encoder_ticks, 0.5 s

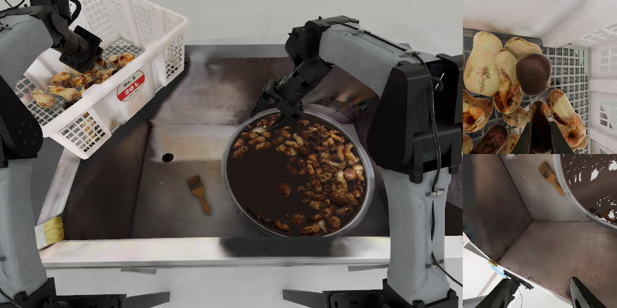R joints 13 141 120 -76 -37 29, 415 -97 50, -23 57 -79, -37 -80 -47, 59. L joints 6 150 137 -43 0 -54, 634 369 53, 56 5 -83, 73 -51 46, 19. Camera 56 -4 552, 47 -2 -88, -2 -100 1
2197,3648,3414,1182,1627,2382,59,2118,3756,3607,1562,2054,1435,19

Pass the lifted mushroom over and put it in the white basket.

2197,3648,3414,1182,1627,2382,60,2118,3758,3605,1570,2047,1435,18
